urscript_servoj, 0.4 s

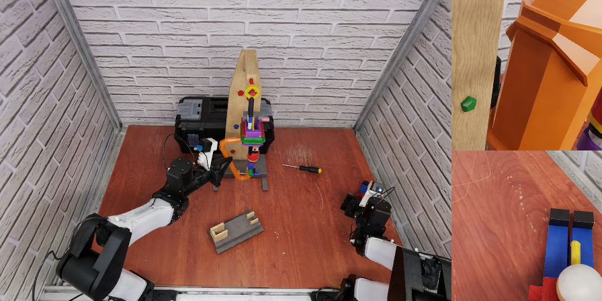R joints -18 72 13 33 5 3, 315 -428 83, 82 -37 -44, -41 -91 0, 81. L joints -25 85 41 39 22 -11, 375 56 237, 67 -74 -7, -71 -67 22, 16. Camera -116 65 887, 63 -1 -78, 1 -100 1
servoj([-0.3099, 1.2564, 0.2313, 0.5711, 0.0867, 0.0516]) # right
rq_move(33) # right
servoj([-0.4432, 1.4761, 0.7180, 0.6823, 0.3808, -0.1872]) # left
rq_move(211) # left

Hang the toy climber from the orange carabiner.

servoj([-0.3234, 1.3197, 0.2018, 0.7036, 0.1786, 0.0911]) # right
rq_move(31) # right
servoj([-0.4431, 1.4778, 0.7196, 0.6823, 0.3808, -0.1872]) # left
rq_move(251) # left
